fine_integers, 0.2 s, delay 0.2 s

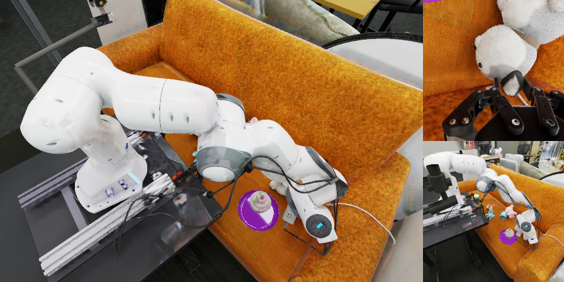R 543 -483 87, 57 8 -82, 77 31 56, 46. Camera 1 -451 1056, 35 43 -83, 78 -63 0
54289,-48271,8697,15214,21586,5746,4564

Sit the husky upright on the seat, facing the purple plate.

54257,-48352,8616,15233,21604,5711,581
